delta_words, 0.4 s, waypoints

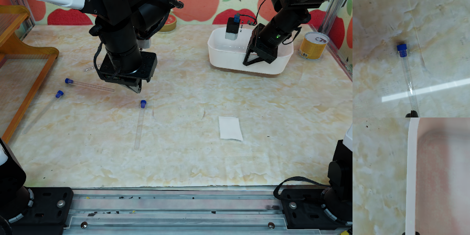R 205 415 603, -36 90 25, 27 -15 95, 4. L -87 369 431, 7 96 26, 97 -1 -23, 0. Camera 483, 0 74 68, 100 0 0

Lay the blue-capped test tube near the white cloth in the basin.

R away 1 tipaway 0 close 4 L left 7 down 93 near 13 tipnear 1 ccw 12 tipleft 1 open 36
